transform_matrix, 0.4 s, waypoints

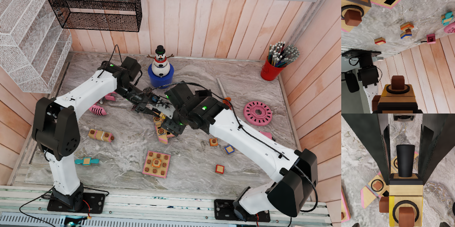R 274 -27 196, 41 36 -84, 87 -43 24, 69. L 308 17 175, -25 -80 -54, 87 -44 24, 31. Camera -91 -30 853, 50 1 -86, 4 -100 2
right matrix: 0.281 0.870 0.406 0.274 0.827 -0.434 0.357 -0.027 0.487 0.236 -0.841 0.196; gripper: 0.069
left matrix: 0.427 0.867 -0.255 0.308 0.412 -0.438 -0.799 0.017 -0.805 0.236 -0.545 0.175; gripper: 0.031

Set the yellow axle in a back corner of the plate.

right matrix: 0.283 0.870 0.404 0.287 0.826 -0.435 0.359 -0.016 0.487 0.232 -0.842 0.170
left matrix: 0.428 0.867 -0.255 0.308 0.412 -0.438 -0.799 0.017 -0.805 0.237 -0.545 0.175; gripper: 0.019
